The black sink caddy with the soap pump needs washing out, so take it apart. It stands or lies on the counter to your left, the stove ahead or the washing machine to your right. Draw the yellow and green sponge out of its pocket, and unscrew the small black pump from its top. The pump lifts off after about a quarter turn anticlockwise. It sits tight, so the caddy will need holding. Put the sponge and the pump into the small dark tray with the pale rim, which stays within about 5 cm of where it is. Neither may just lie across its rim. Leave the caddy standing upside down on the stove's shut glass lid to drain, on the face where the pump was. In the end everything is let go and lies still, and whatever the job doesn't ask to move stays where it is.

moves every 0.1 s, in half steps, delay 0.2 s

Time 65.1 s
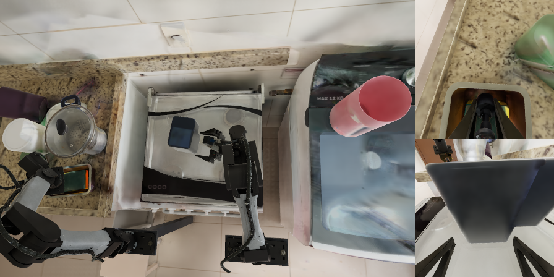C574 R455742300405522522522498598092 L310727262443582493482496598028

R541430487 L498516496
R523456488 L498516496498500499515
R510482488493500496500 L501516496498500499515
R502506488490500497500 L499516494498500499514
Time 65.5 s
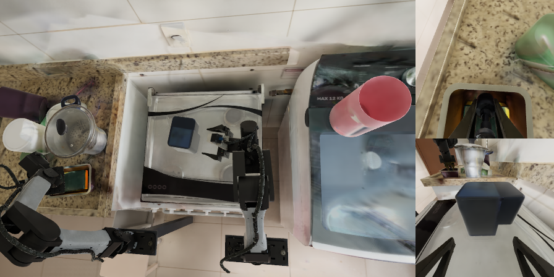C574 R462730301405521523522494597092 L309727262442582493482496598028

R500510490493502496500 L499512494
R501508493494502498500 L500508497
R499506494494502498500
L504490495
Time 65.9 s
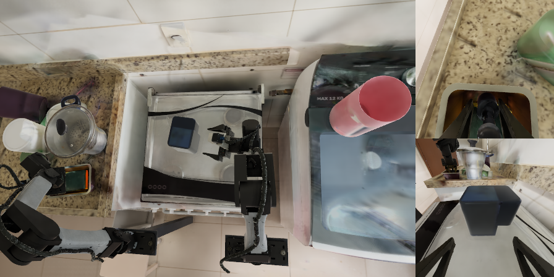C574 R463730300405521522522496598092 L309729261443582493482497598042

L506478492498500496500
L508456491
L506432489497500495500
R502498504 L502410494
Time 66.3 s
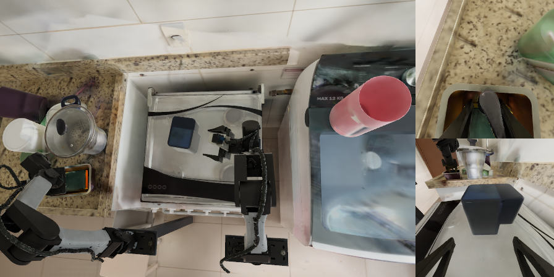C574 R463731299405522522522498598092 L310729261443582492482498598042

R502498504 L498404499
R502498504 L501416498
L505438494
L504448495503502500500
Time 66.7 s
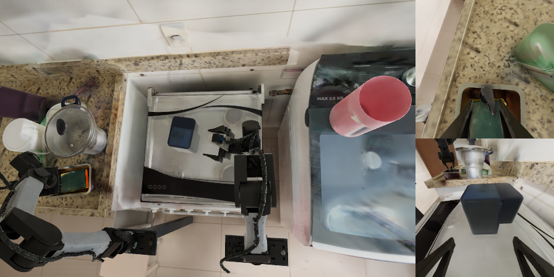C574 R463731299405523522522498597092 L309720260444583491482499598042

L501450498
L499446504507502504500
L496444507508500506500
L496446507509500505500
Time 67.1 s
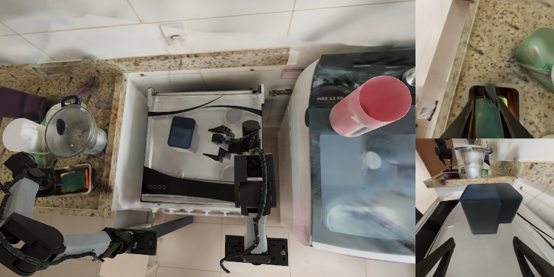C574 R463731299405523523523498597092 L310715258445583489482501598042

L496448507509500505500
L495448509509500505500
L496450507509500505500
L496456507507500504500
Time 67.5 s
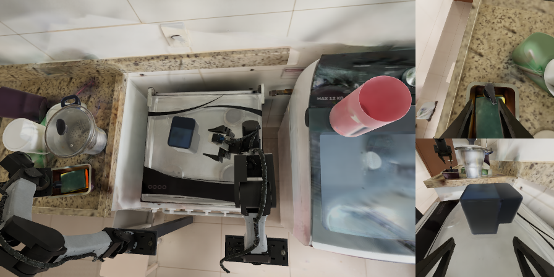C574 R463731299405523523523498597092 L309713258445583490482500598042

L498460506507500504500
L498464506507502504500
L498466506507502504500
L498466509509502505500
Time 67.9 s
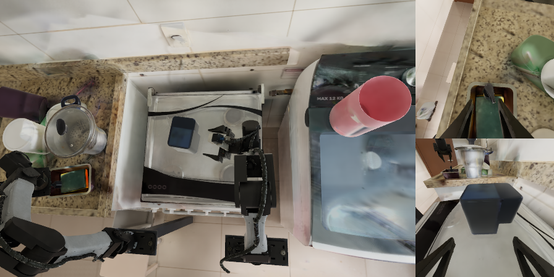C574 R463731299405523523523498597092 L309711258445583490482500598042

L498466509509500505500
L498468509506500505500
L498480506
L500494503
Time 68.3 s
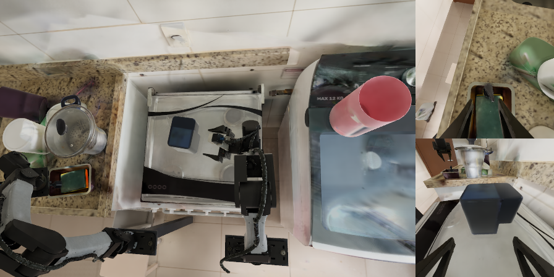C574 R463731299405523523523498597092 L309707259443582492482497598042

L504504501
L502504501
L502504501
hold
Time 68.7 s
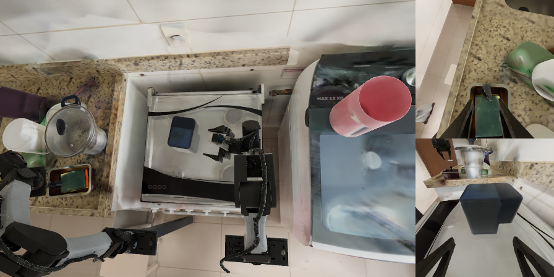C574 R463731299405523523523498597092 L309706259443582492482497598042

hold
hold
hold
hold
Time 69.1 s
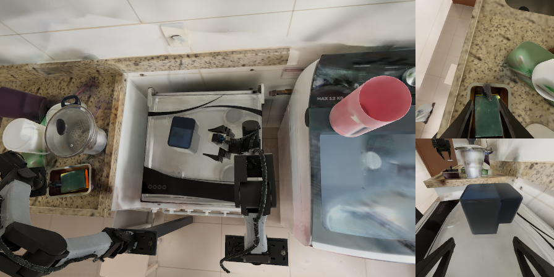C574 R463731299405523523523498597092 L309706259443582492482497598042

hold
hold
hold
hold
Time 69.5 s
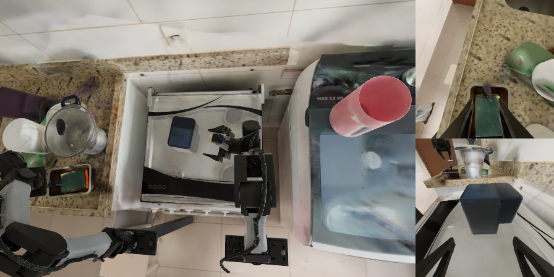C574 R463731299405523523523498597092 L309706259443582492482497598042

hold
hold
hold
hold
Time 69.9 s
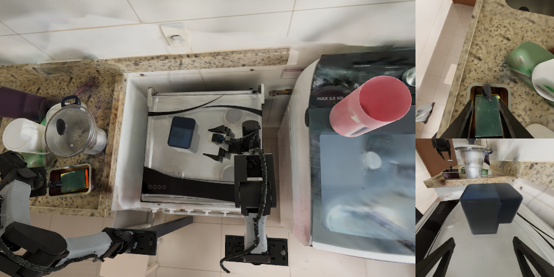C574 R463731299405523523523498597092 L309706259443582492482497598042

done
